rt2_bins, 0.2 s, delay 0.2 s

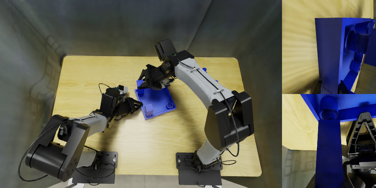R 314 33 131, -11 69 -71, -99 -15 1, 29. L 250 37 23, 33 -74 -58, 20 -54 81, 23. Camera 39 25 781, 33 1 -94, 1 -100 0

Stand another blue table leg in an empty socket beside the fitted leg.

0 128 128 124 128 128 128 255 128 128 128 129 129 128 195
